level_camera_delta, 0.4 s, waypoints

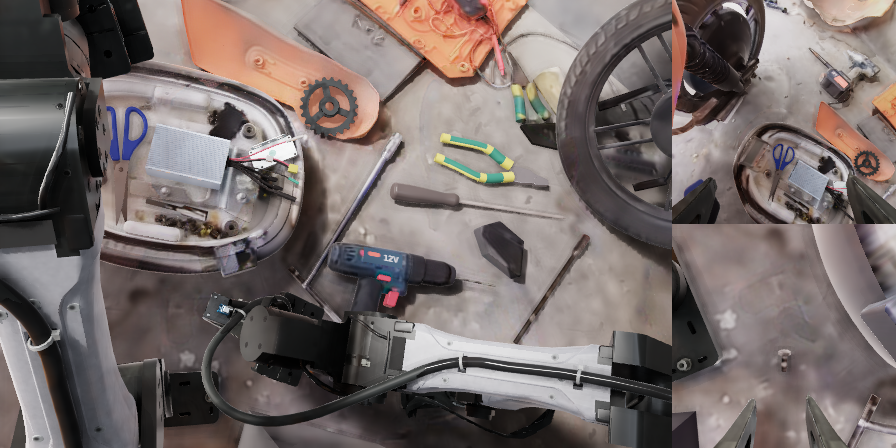R 71 811 38, -40 90 16, 34 -1 94, 33. L -131 459 264, -20 70 68, 93 -7 35, 91. Camera 884, 21 95 22, 98 -21 0

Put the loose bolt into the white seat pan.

R478559510498506493501 L500500500500500500501
